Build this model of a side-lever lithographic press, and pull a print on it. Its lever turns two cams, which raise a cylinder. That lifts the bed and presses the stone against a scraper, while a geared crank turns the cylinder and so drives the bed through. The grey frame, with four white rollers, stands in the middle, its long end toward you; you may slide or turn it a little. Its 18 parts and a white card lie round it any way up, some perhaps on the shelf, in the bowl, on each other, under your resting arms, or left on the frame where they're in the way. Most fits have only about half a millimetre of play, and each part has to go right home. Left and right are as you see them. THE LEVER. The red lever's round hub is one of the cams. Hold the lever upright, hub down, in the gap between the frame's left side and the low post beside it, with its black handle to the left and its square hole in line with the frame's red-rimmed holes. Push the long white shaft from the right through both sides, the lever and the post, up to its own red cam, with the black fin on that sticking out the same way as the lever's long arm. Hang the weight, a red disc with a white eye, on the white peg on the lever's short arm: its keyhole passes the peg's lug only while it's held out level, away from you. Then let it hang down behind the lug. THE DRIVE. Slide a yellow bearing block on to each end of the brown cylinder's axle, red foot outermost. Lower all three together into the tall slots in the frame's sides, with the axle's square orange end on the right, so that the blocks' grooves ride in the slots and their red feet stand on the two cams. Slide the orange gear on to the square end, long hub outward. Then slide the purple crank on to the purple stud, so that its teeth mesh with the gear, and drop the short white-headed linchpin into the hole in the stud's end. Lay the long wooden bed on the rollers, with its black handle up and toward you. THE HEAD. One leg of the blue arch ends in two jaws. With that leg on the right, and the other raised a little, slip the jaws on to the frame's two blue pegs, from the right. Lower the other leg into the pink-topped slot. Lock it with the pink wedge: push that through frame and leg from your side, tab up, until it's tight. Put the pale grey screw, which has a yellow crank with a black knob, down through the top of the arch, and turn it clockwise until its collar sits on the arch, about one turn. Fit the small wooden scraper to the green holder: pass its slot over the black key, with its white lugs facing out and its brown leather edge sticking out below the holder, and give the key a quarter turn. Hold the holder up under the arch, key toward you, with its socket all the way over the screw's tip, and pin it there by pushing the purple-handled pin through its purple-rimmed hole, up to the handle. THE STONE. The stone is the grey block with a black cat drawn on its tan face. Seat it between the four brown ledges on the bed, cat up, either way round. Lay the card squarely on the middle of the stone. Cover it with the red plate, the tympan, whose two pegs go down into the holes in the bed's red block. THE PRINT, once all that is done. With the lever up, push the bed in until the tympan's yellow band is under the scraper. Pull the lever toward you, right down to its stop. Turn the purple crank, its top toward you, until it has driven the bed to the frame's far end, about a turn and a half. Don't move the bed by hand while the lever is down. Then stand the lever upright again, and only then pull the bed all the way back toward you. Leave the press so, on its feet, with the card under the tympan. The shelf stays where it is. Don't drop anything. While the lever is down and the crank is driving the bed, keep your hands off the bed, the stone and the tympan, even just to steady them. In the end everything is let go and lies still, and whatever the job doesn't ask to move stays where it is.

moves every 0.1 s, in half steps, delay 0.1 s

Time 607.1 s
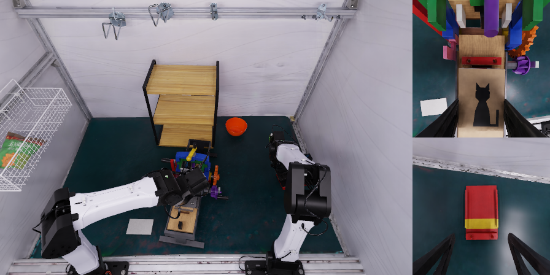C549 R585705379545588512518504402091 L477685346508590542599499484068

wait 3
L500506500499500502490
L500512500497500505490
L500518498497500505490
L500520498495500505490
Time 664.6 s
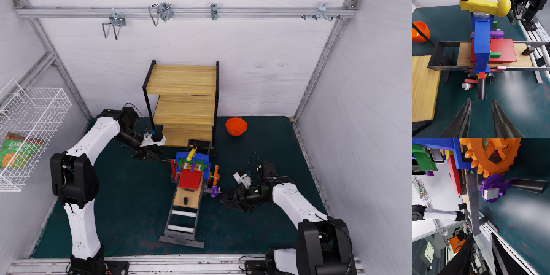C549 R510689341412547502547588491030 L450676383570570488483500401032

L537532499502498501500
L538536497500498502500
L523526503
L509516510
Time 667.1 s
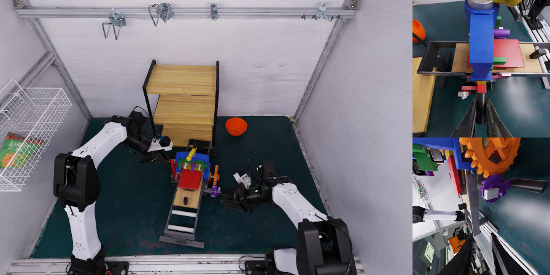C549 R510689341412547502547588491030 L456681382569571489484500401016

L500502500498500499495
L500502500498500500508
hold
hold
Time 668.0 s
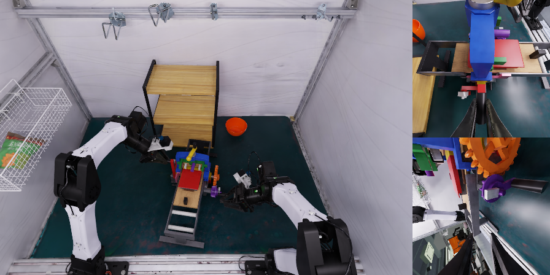C549 R510689341412547502547588491030 L456681382569571488484500401016

L491516447505500497500
L491520436
L492528438
L495534444
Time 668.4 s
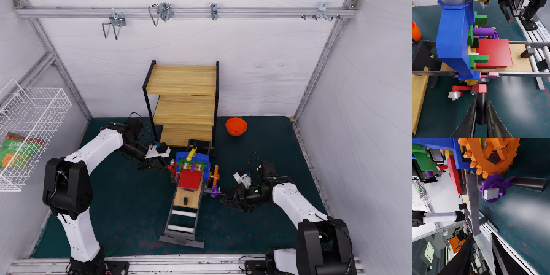C549 R510689341412547502547588491030 L454683373571569489484500401016

L495540446
L497546451507500503500
L498552457509500502500
L498554466511500502500
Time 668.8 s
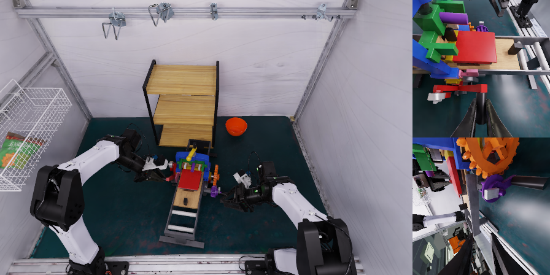C549 R510689341412547502547588491030 L453689363571569487484498401016

L500558473513500501500
L499558480513500501500
L501560487515500501500
L503562493515500501500
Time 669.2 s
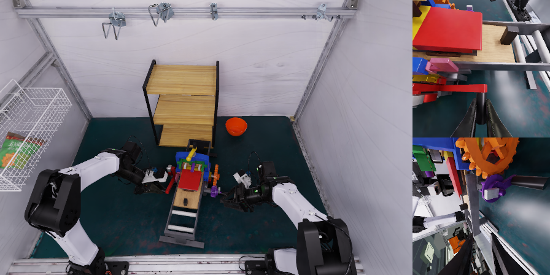C549 R510689341412547502547588491030 L452699356571569486484497401016

L504562499516500500500
L505566503515500501500
L502568501509500502500
L501570498503500503500
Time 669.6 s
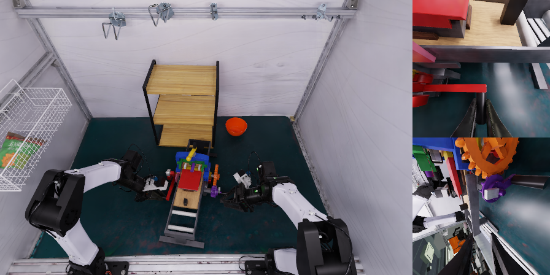C549 R510689341412547502547588491030 L452708354571569487484499401016

L502550500
L502528501
L502516500
L501514498
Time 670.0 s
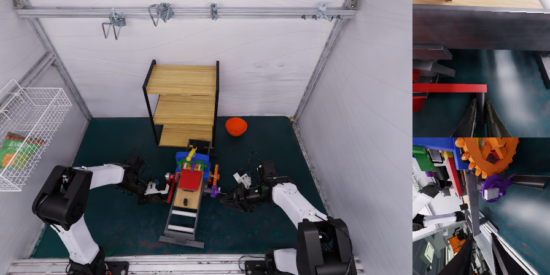C549 R510689341412547502547588491030 L452712354571569487484498401016

L501514498
L501514498
L500514498
L500512498
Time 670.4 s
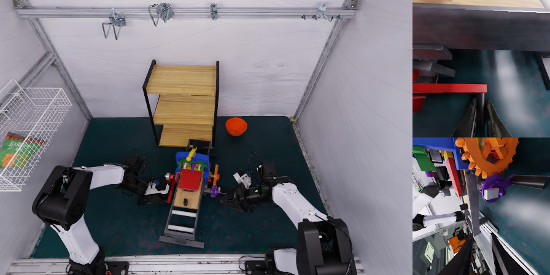C549 R510689341412547502547588491030 L452713354571569487485498401016

L500512498
L498512499
L498512499
L498512499
L498512499
L498512499
L498512499
L498512499
L498506499502500501519
L500500500500500500519
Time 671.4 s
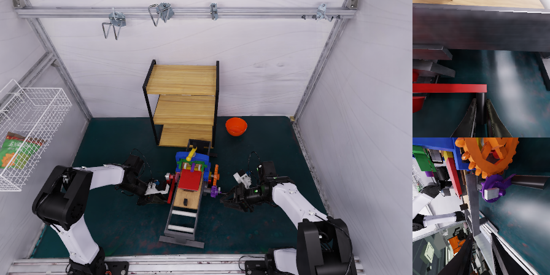C549 R510689341412547502547588491030 L453713354572569488484499401023

L498500500500500500510
hold
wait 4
R505496505524486498500
R511494510549472497500
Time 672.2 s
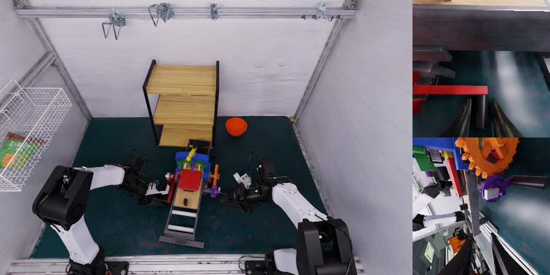C549 R510688341412547502547588496030 L453713354572569488484499401034

R518492524573460495500
R523490538591452495500
R525500543597448493500
R527510543601446492500
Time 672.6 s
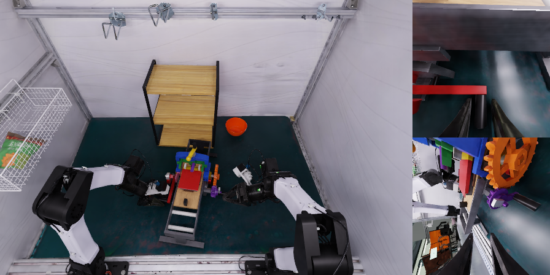C549 R514687347412548503545580540030 L453713354572569487484499401034

R527524543601446491500
R527534543601446491500
R525544545599448491500
R526550547597450491500
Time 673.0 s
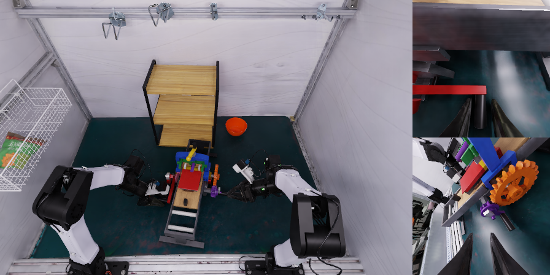C549 R517692352413549503535556575030 L453713354572569487484499401034

R525556545586456492500
R522558542578462492500
R519550535562470493500
R515544529546478495500
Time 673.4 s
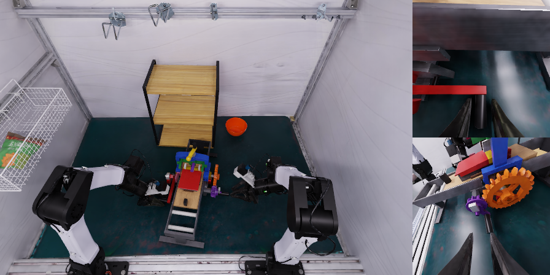C549 R521701358413550506519521596030 L453713354572569487484499401034

R500534516526486496500
R485526506510492498500
R484516502
R488514495
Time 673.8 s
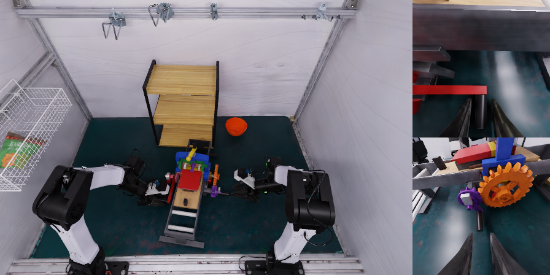C549 R521703360414550507515512598030 L453713354572569487484499401034

R494514493
R496512493494500499500
R496512491492500500500
R495512489492500500500
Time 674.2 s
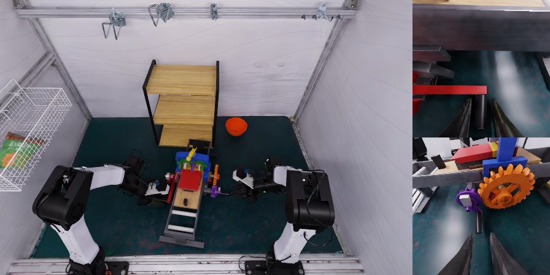C549 R520704360414550508515511598030 L453713354572569487484499401034

R496512491492500500500
R496510493494500501500
R497506497
hold
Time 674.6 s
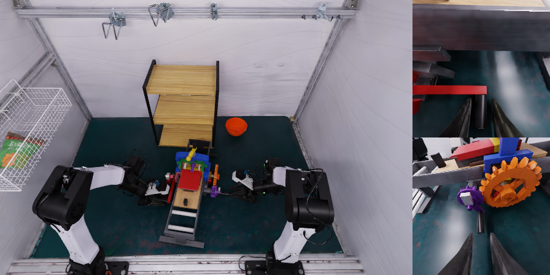C549 R520705359414550506515514598030 L453713354572569487484499401034

hold
hold
R484506510
R468514520503500503500
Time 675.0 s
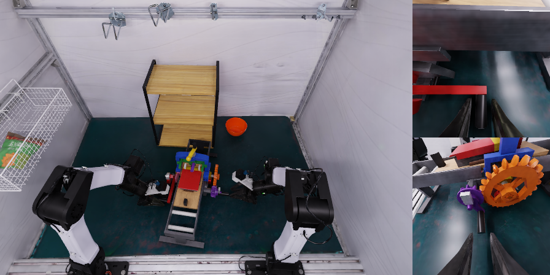C549 R519706360414550506515514598030 L453713354572569487484499401034

R457520510500498502500
R457524500499498502500
R474512502
R487504507
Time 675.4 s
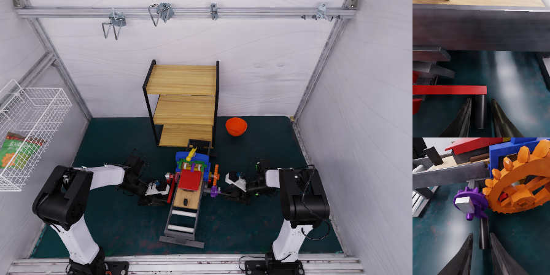C549 R512709358413550502512517598030 L453713354572569487484499401034

R499498513
R500498510
R501498506
R501498504
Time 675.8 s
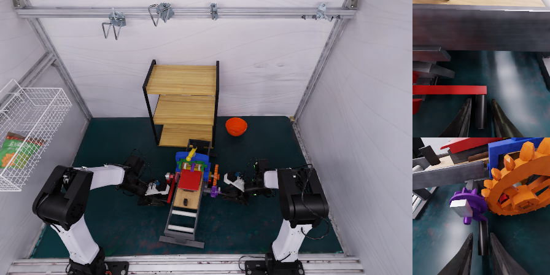C549 R512709359413550503513516598030 L453713354572569487484499401034

hold
hold
hold
hold
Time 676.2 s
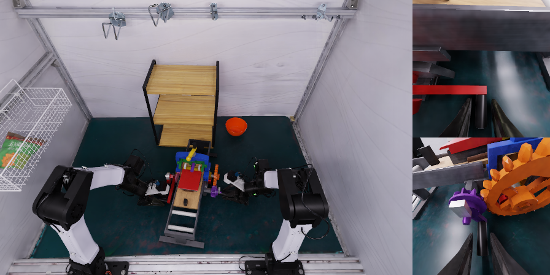C549 R512709359413550504513516598029 L453713354572569487484499401034

R500498502500500500495
R500498502500500500495
R500498500500500500495
R500498500500500500495
R500498500500500500495
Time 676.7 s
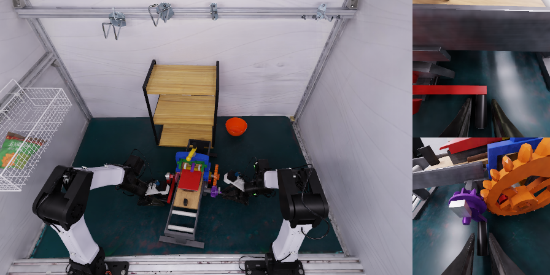C549 R512709359413550504513516598023 L453713354572569487484499401034

R500500500500500500495
R500500500500500500495
R500498500500500500495
R500498500500500500495
